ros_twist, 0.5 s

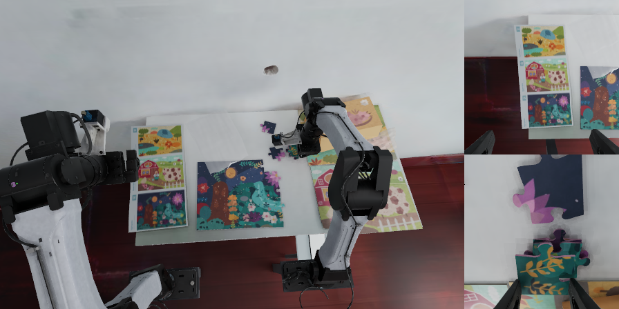R 398 -243 38, -3 0 -100, 100 -5 -3, 47. L 274 279 295, 45 -1 -89, 0 -100 1, 95. Camera 52 23 828, 40 -2 -92, -6 -100 0

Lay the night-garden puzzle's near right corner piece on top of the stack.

right_twist: {linear: {x: 0.014, y: -0.001, z: -0.022}, angular: {x: 0.00, y: -0.01, z: 0.02}}
right_gripper: {position: 0.036}
left_twist: {linear: {x: 0.000, y: 0.000, z: 0.000}, angular: {x: 0.00, y: 0.00, z: 0.00}}
left_gripper: {position: 0.095}
